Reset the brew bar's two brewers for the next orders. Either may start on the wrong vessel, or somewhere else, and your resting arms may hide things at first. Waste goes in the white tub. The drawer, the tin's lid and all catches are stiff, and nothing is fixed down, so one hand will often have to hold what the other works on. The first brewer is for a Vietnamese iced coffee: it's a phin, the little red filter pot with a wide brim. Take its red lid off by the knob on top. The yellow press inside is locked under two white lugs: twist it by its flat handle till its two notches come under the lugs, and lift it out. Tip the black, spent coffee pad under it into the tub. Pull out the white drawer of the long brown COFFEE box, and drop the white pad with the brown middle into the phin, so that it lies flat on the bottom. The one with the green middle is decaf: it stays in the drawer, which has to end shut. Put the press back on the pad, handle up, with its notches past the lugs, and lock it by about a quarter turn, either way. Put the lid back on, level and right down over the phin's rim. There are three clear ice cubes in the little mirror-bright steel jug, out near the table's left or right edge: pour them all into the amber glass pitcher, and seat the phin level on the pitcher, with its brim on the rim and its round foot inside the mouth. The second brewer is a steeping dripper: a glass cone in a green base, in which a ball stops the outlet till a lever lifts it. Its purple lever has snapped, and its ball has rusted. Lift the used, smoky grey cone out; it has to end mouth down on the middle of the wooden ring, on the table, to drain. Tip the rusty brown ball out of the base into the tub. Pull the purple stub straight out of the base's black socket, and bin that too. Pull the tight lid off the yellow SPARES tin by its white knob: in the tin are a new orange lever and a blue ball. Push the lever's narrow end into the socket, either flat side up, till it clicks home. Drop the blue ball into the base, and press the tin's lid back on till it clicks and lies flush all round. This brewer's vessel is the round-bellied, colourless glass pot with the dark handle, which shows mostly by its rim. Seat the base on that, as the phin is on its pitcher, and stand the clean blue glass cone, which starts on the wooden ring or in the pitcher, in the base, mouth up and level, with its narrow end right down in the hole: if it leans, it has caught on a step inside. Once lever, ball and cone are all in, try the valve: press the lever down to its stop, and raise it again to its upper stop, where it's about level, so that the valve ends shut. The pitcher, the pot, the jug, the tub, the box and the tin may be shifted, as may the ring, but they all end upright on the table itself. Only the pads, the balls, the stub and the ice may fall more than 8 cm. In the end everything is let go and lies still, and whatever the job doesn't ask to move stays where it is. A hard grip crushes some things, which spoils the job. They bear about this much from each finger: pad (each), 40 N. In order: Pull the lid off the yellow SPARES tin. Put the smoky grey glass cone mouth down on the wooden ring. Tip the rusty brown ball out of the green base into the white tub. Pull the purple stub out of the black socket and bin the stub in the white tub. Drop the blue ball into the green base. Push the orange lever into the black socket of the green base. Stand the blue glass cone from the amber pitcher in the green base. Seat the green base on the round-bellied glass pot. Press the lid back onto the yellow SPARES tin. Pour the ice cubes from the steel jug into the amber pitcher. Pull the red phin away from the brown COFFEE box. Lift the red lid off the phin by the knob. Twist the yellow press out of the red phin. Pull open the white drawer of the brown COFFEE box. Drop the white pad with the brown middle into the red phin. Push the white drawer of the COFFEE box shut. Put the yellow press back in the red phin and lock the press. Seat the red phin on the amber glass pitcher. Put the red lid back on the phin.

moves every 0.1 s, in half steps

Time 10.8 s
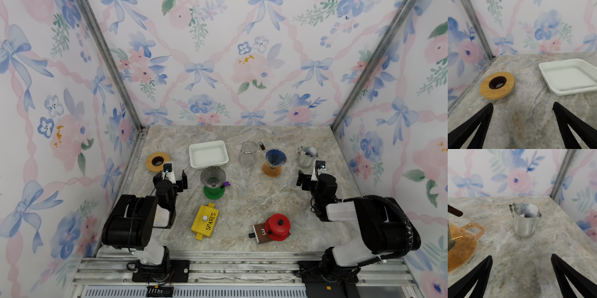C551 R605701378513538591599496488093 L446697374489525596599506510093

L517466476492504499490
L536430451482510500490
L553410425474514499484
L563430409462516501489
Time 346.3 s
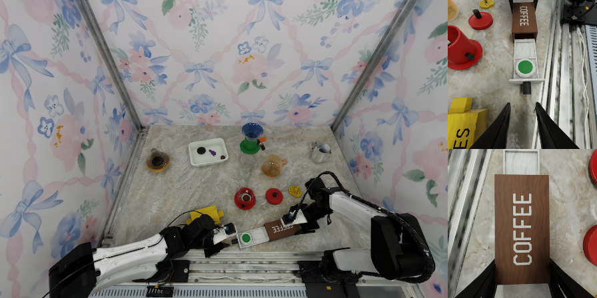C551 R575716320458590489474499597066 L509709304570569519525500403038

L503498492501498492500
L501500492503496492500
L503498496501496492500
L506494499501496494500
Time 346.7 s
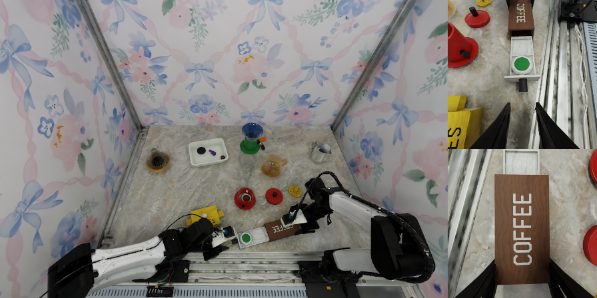C551 R575716320458590489474499597066 L508711302570569519525501403038

L506490503501496494500
L506490503501496494500
L506490501501498494500
L506490501501498494500
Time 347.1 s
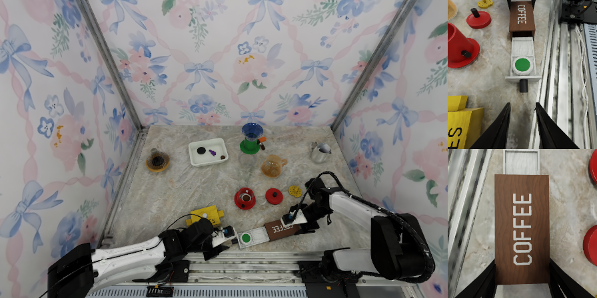C551 R575716320458590489474499597066 L508710302571568519526501403038

L506492501
L504496501
hold
hold
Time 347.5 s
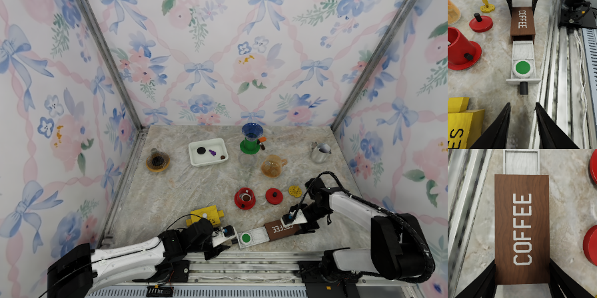C551 R575716320458590489474499597066 L509709303572566520526501404038

hold
L512508502500500500493
L523514505498502500493
L527514507
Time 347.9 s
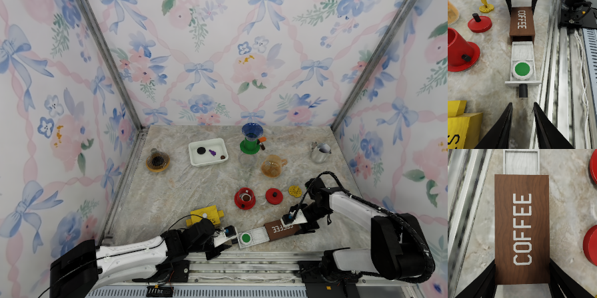C551 R575716320458590489474499597066 L510711303571568519526500403032

L527510509
L530498510503502494500
L532492512505502491500
L528492511503502494500
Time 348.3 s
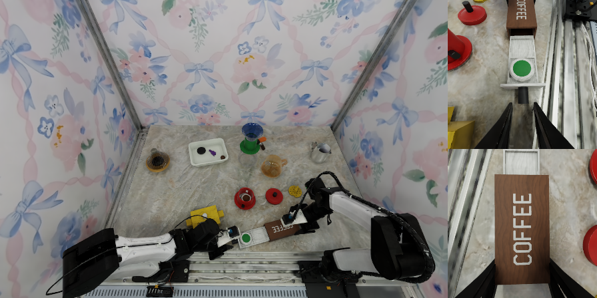C551 R575716320458590489474499597066 L512715303570569518526499403032

L525492509503500494500
L525492509505500493500
L528494511503500494500
L524496511
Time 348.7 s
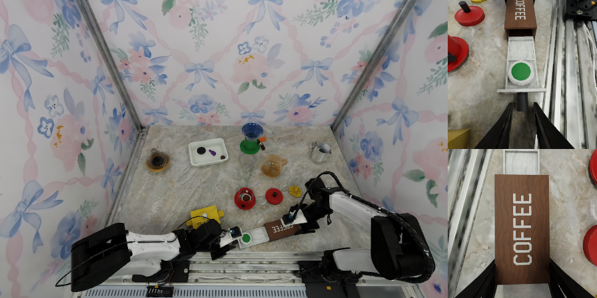C551 R575716320458590489474499597066 L515716303571568518525499403032

L519492510
L517486510503500496500
L513484508
L511488507
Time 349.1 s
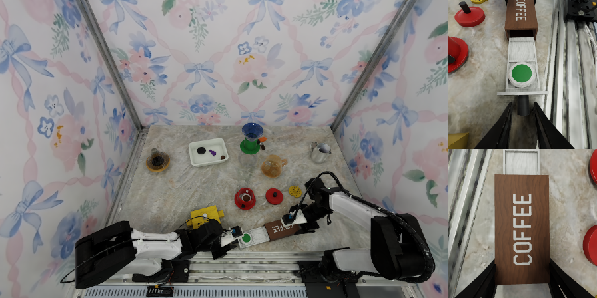C551 R575716320458590489474499597066 L515717304571568518525500403032

L511488507
L513488506
L511488507
L509490505
L502496502502500500468
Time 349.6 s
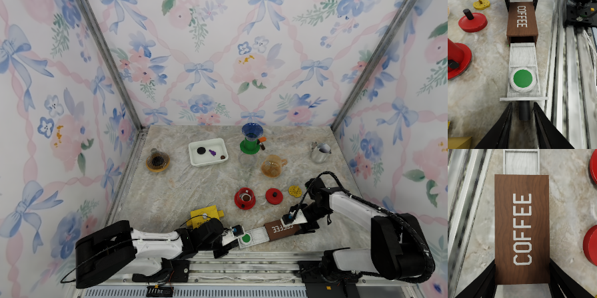C551 R575716320458590489474500597066 L517715305572566519525500403024

L500502500500500500468
L498502498500500500485
L498502498500500500485
L498502498500500500485
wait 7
R487500496 L523502505
R473500493 L546502512
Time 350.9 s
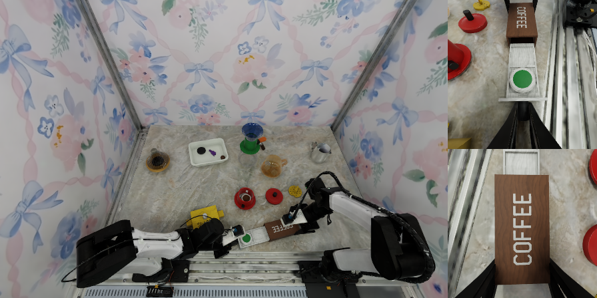C551 R575716320458590489474499597066 L518715305572566519526500403016

R462500489 L567500519
R456502488 L569496521
R466502490 L548500514
R468500490 L540500513
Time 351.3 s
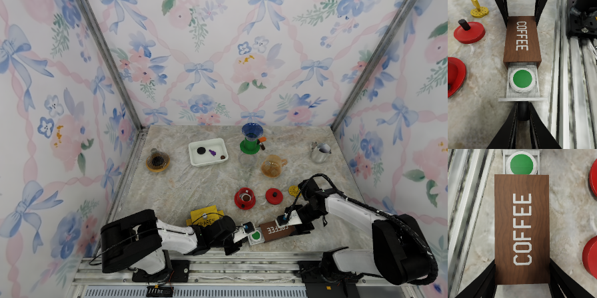C551 R570716319459590489474499597066 L527715308573566519526500403016

R470500490 L538500511
R468500490 L538500511
R477500493 L536500511
R487500494 L530502510
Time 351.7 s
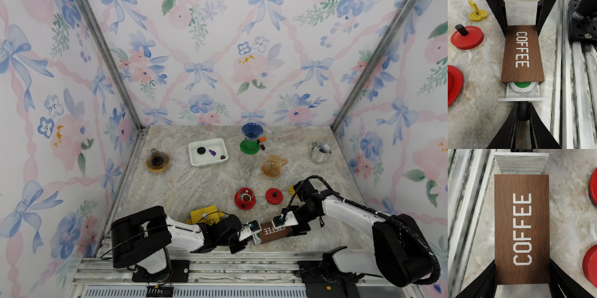C551 R567717318459590489474500597066 L532715309573566519526500403016

R491500495 L527502509
R494500497 L519502506
R494500497 L519500506
R494500497 L521502505
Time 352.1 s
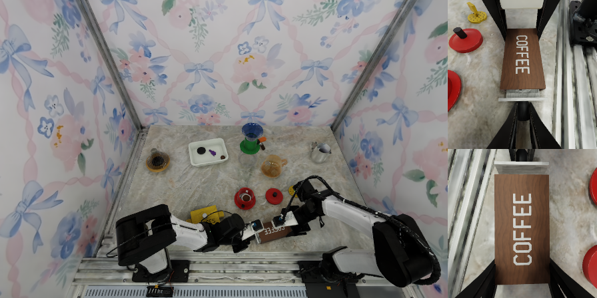C551 R566716318459590489474500597066 L535715310573566519526500403016

R494500497 L525500507
R496500497 L521500505
R496500499 L515502504
L510502503
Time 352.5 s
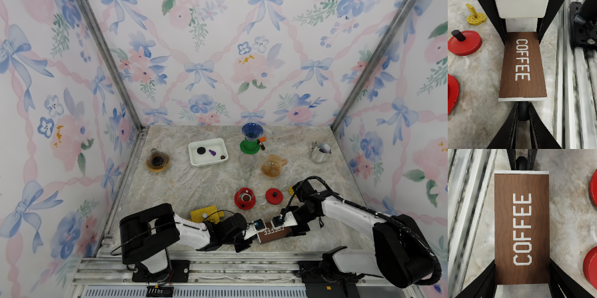C551 R566717318459590489474500597066 L536715310573566519526500403016

L508502503
L508502503
L508502503
L508500503
L508500503
L508502503
L508500503
L508500503
L508500503
L508502503
L508500503
R498500500500498502523 L508500503500502502519
R498500498500498502523 L508500503500502502519
